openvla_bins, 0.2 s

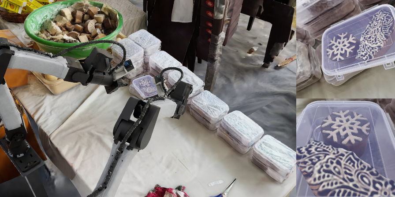R 29 -5 1261, -45 -23 86, 87 -31 38, 88. L -95 -69 1188, 59 7 80, 36 87 -33, 26. Camera 917, 0 -73 -68

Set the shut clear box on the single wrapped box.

129 125 132 128 129 128 210 128 128 128 128 128 128 71
